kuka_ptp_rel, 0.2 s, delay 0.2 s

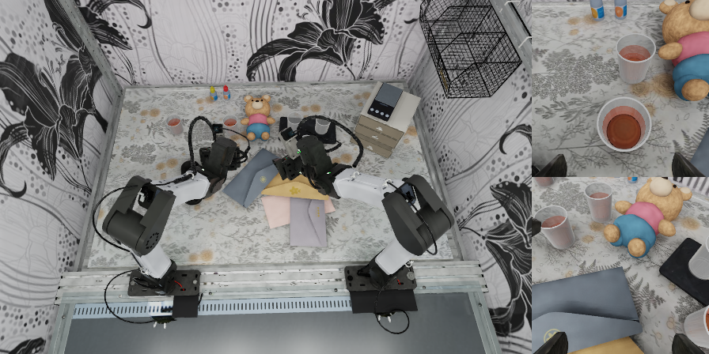R joints 35 94 48 10 0 1, 362 -49 116, 67 47 -58, 58 -82 1, 76. L joints -30 97 46 10 -24 -21, 402 153 93, 81 2 -58, 1 -100 -1, 76. Camera -166 21 995, 46 -1 -89, -3 -100 0

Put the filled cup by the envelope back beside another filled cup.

R: PTP_REL {A1 0.00, A2 0.00, A3 0.00, A4 0.00, A5 0.00, A6 0.09}
R: GRIP(76.2)
L: PTP_REL {A1 1.07, A2 6.75, A3 2.19, A4 4.71, A5 0.94, A6 0.60}
L: GRIP(70.2)
